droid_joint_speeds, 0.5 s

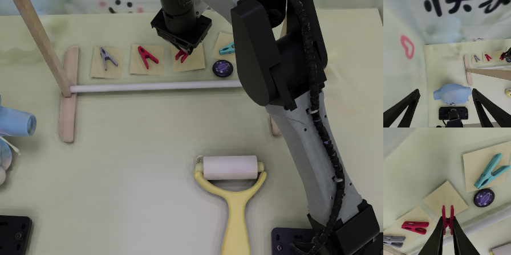R joints 36 139 122 -72 6 66, 392 -43 45, 7 -7 -100, -49 -87 3, 16. L joints 12 76 99 -84 6 11, 274 351 322, 49 0 -87, -1 -100 -1, 93. Camera -100 -87 703, 43 3 -90, 5 -100 -1

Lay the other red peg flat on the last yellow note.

[0.00, 0.02, -0.08, 0.10, 0.00, 0.02, 0.90, 0.00, 0.00, 0.00, 0.00, 0.00, 0.00, 0.00]
